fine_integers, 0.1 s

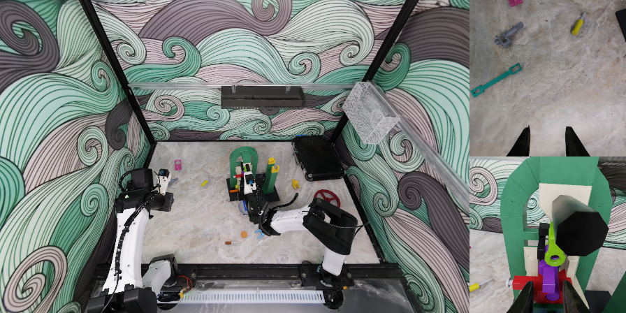R 350 7 175, 98 18 -2, 18 -98 5, 30. L 234 324 189, 47 -7 -88, -14 -99 0, 34. Camera -126 57 887, 64 0 -76, 0 -100 0
35002,688,17534,-21710,-2566,-21306,2956,23373,32406,18884,30071,-2121,7546,3445

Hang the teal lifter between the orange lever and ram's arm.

34898,578,17858,-21614,-2458,-21321,3066,23358,32391,18876,30068,-2130,7537,3466
